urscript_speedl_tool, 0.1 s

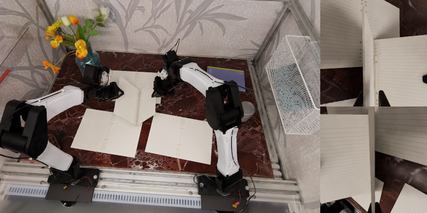R -16 752 531, -60 80 -1, 80 60 -2, 2. L -171 746 535, 51 73 47, 83 -55 -4, 17. Camera 860, 2 85 53, 100 -2 0

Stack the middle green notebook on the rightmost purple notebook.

speedl(in_tool([0.000, 0.000, 0.000, 0.00, 0.00, 0.00]), a=5) # right
rq_move(255) # right
speedl(in_tool([0.001, 0.030, 0.002, -0.02, 0.00, -0.01]), a=5) # left
rq_move(204) # left
